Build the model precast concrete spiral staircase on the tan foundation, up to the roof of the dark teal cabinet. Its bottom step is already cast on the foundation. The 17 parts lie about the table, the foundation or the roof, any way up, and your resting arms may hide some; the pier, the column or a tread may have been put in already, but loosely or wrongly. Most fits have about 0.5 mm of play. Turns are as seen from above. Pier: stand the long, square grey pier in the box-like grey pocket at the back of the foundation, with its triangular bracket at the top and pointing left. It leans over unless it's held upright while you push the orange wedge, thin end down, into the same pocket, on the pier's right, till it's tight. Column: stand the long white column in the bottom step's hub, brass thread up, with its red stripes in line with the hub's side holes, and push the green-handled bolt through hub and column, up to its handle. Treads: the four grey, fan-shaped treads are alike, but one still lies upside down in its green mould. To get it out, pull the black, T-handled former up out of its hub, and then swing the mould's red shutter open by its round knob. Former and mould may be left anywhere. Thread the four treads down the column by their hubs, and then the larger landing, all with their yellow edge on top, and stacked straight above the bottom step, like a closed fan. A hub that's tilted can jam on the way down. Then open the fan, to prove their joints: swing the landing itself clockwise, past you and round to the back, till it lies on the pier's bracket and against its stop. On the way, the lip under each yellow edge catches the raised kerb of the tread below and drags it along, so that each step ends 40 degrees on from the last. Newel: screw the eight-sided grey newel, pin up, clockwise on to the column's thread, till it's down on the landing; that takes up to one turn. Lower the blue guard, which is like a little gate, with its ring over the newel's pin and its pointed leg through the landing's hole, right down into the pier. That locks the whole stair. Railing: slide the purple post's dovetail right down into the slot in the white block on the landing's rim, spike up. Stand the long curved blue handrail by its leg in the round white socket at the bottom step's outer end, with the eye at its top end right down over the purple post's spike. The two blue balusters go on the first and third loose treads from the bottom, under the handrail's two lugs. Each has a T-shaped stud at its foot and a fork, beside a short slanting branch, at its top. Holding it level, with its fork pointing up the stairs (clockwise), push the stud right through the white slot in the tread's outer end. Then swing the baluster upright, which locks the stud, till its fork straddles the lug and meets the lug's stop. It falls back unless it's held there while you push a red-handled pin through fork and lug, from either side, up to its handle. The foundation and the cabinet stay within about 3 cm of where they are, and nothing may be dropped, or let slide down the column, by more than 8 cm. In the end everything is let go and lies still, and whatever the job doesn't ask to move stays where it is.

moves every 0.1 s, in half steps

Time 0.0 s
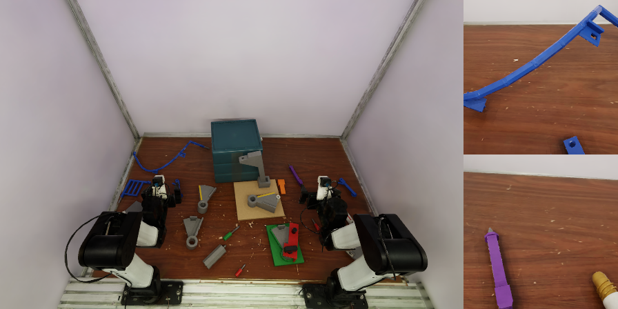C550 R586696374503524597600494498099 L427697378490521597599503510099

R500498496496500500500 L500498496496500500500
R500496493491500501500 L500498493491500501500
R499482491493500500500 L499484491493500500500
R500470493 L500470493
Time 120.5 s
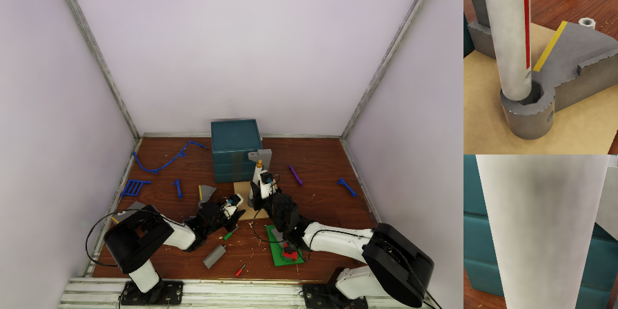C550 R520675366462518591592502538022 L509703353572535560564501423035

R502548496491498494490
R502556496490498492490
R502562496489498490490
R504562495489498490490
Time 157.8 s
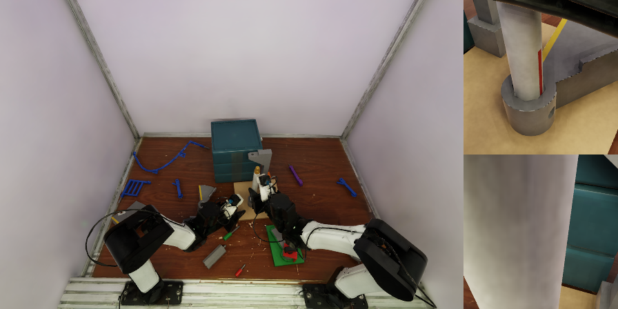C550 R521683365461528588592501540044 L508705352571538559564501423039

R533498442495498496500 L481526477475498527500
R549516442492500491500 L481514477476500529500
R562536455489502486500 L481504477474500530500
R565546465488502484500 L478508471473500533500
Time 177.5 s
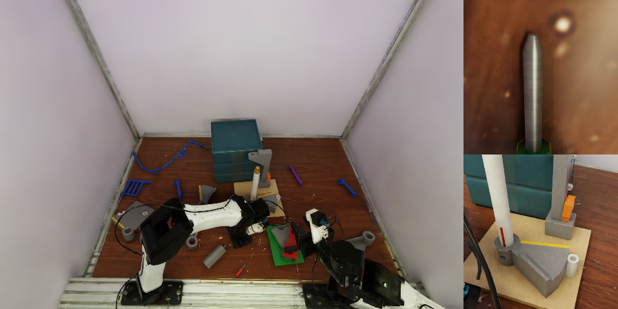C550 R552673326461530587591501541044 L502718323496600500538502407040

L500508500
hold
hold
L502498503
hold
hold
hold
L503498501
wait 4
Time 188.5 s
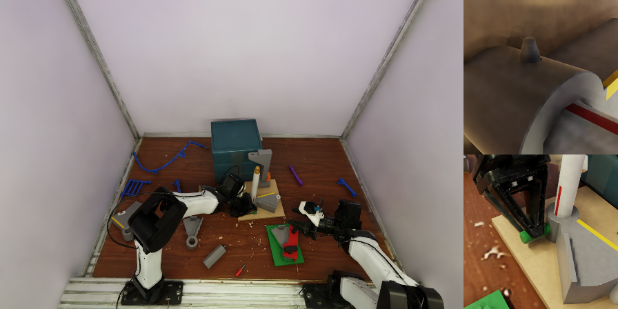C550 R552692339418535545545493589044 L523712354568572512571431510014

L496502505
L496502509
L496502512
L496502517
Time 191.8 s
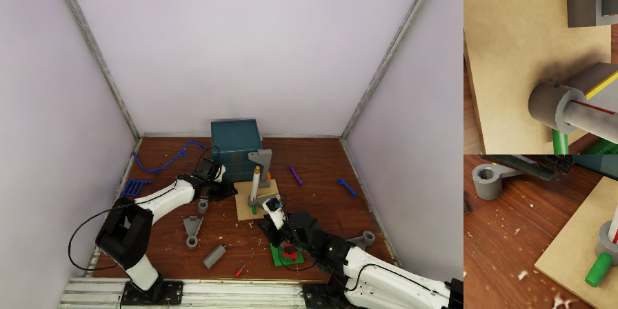C550 R522686332440553560575512565033 L500695364560575528578437502030

R450502503479560504500 L454458509516498511500
R466496507484552505500 L464464506512498509500
R465500505484550505500 L465462505514500508500
R461508498483550503500 L465460505515500509500
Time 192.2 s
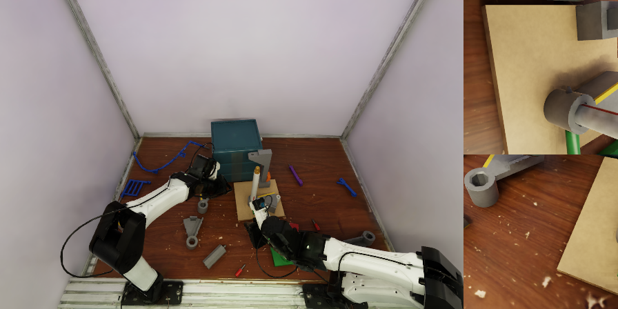C550 R512686331452560565586518547033 L495692366556576532581441500030

R462512495484542501500 L468460505514498508500
R454516486483542499500 L465458505514498508500
R456518489482546497500 L463456504517498508500
R460516489483540496500 L465462505514498508500
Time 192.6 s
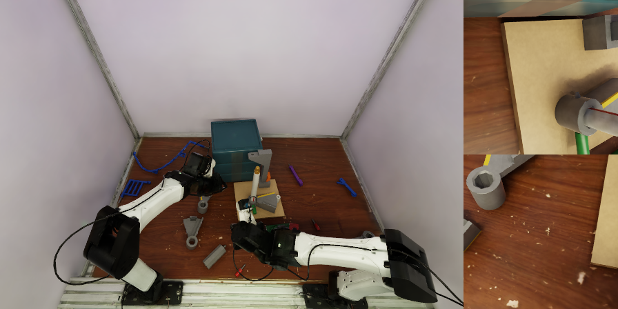C550 R500688328463567565593521531033 L490688368553576537583444498030

R460520485483540496500 L464458503515498509500
R463524483481544493500 L462460502515498509500
R467520485486538492500 L465462500512498509500
R465524481485538491500 L458458500515498509500
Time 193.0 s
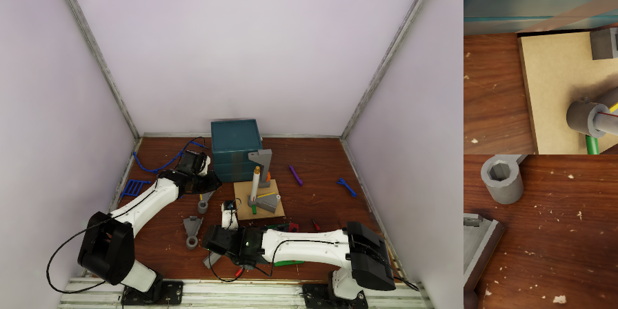C550 R488690325473574562596524513033 L485685369549577541585447496030

R469524479483540487500 L451454500516498514500
R474520485488536488500 L457460498515498512500
R474520481487534487500 L446452496517498516500
R482522478485534483500 L432448492520498521500
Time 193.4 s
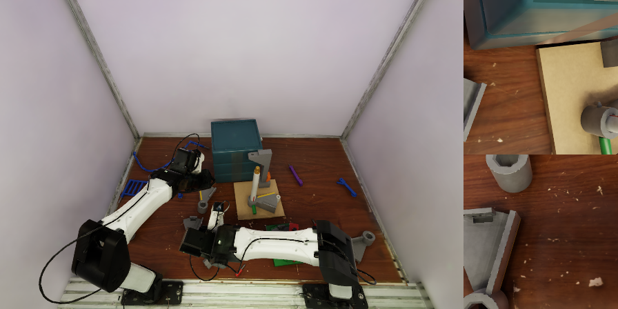C550 R478692323483579559597524495033 L478681369544577546588453495030

R484518482489530486500 L438452491516498518500
R487520480489526486500 L432448488518498522500
R498522478490522483500 L430448485517498525500
R486518478488522484500 L419448479518496526500
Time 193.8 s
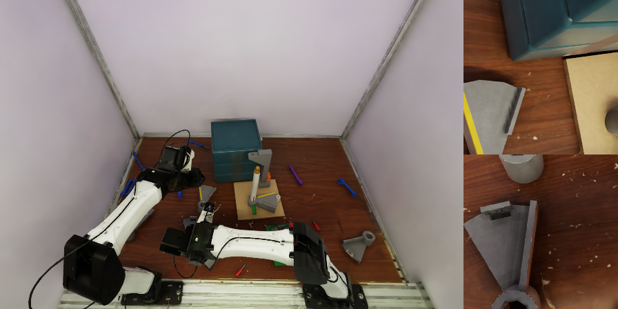C550 R469692322490582556595524481033 L467675369536577553592461494030

R487518480489518486500 L413444473518494529500
R495520480491514485500 L415442468518494529500
R503520482492512484500 L415444465516496530500
R511518484495508484500 L440462471512498523500
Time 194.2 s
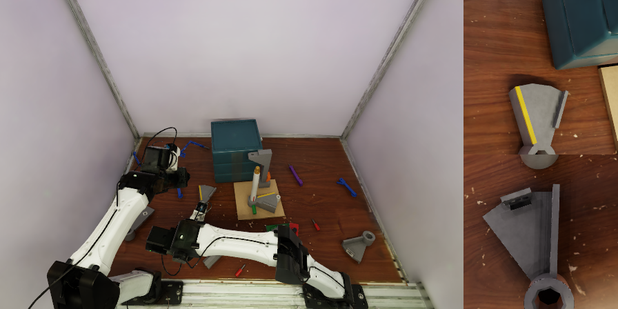C550 R463691321492585552593525474033 L454667366524575561596474495030

R511518484498504485500 L441464468510498524500
R512518485499502487500 L439464462508496525500
R503516489499502491500 L428458460510494527500
R503518489499502491500 L443458465511496521500
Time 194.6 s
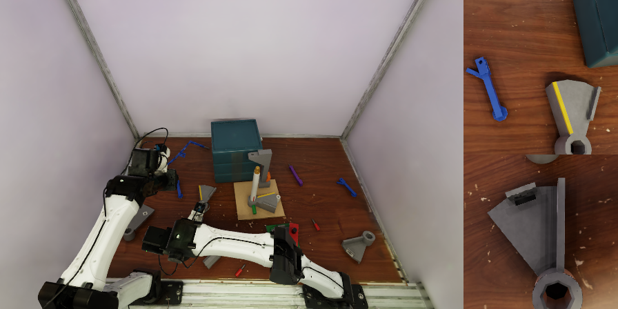C550 R461691321493585552593525472033 L445663362514575565599484496030

R510520489500500488500 L453464465510496520500
R514520489502500487500 L461472467507498519500
R517520490501500486500 L461476467506496517500
R517520490502500487500 L465474470507496515500
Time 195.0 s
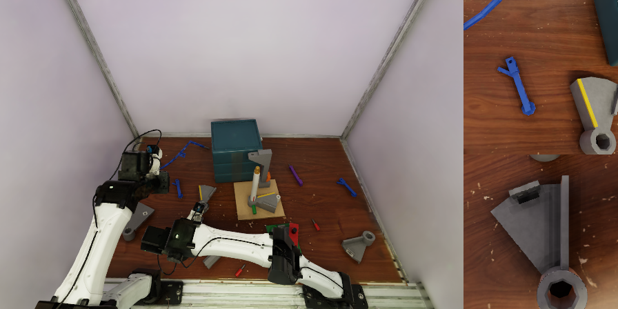C550 R460691321493586551592525471033 L439660359507574567600492498030

R517520490502500487500 L471474476506496513500
R516518492503500489500 L479478480506498510500
R514516496501500490500 L482480483505498509500
R511512503502500492500 L482480483506498506500
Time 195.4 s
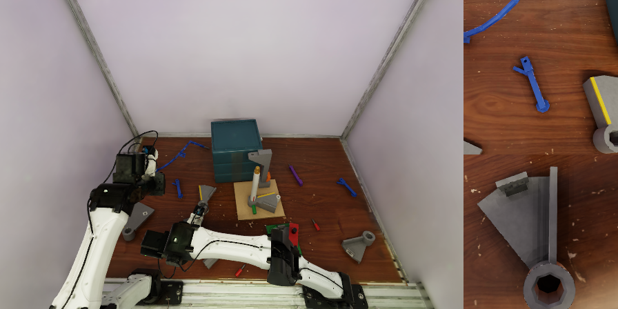C550 R462693319496586551594521472033 L436658357504573568600496499030

R506506506 L482478483506496506500
R504498507 L482476483508496505500
R501496506 L488476484508496505500
R500496504 L492480486508498505500
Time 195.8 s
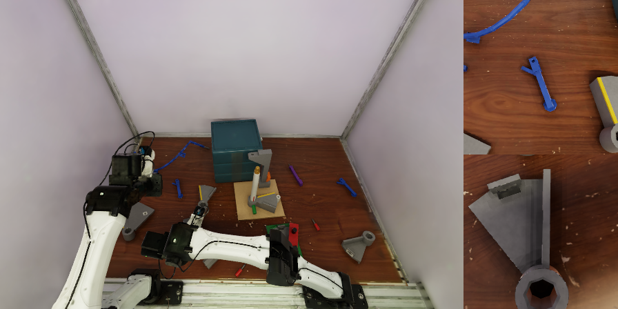C550 R463694319498586551594519472033 L434656356502572569600497500030

R499494503 L494484490505498504500
R499494503 L495486491
R499494503 L496488493
R499494503 L498488492
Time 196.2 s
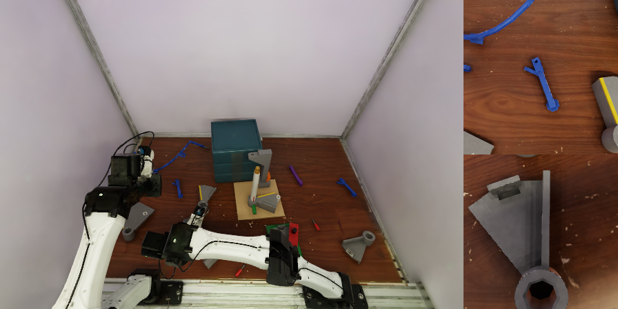C550 R463694319498586552594519472033 L433656355501572570600498501030

R498496501 L499490494
R498496501 L499492494
R497494499 L499496498
R498494501
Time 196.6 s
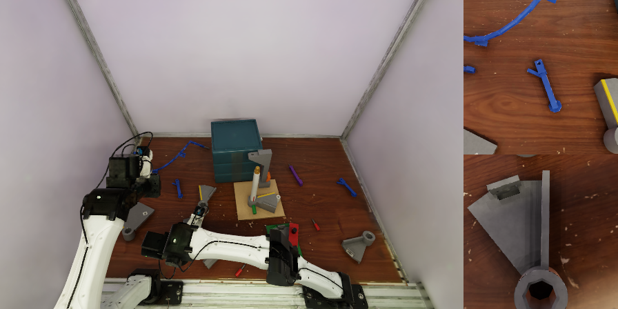C550 R463694319498586552594519472033 L433655355500570571600499501030

R498494501
R498494501
R497494499
R497496499
R497494499
R498496501
R500496500
R499496498
R499496498
R500496500
R501496502
R500496500
R500496500
R500496500
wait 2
R493512523501498506500
R489526547502498511500
